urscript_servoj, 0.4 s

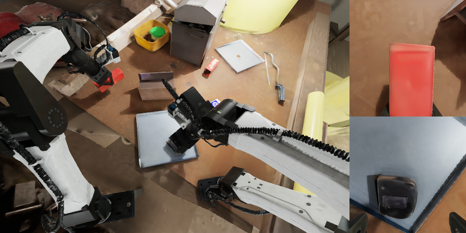R joints 32 70 45 -51 -2 -1, 196 -90 86, 19 16 -97, 56 -83 -3, 92. L joints 3 128 114 -64 14 51, 485 201 92, 21 -24 -95, -76 -65 0, 38. Camera 56 3 552, 42 -13 -90, -15 -99 7
servoj([0.5640, 1.2149, 0.7892, -0.8982, -0.0354, -0.0206]) # right
rq_move(5) # right
servoj([0.0499, 2.2346, 1.9812, -1.1125, 0.2496, 0.8843]) # left
rq_move(153) # left

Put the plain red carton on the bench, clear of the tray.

servoj([0.6663, 1.2039, 0.7696, -0.8866, 0.0208, 0.0875]) # right
rq_move(4) # right
servoj([0.0626, 2.2977, 1.8989, -0.9827, 0.2867, 0.9595]) # left
rq_move(204) # left
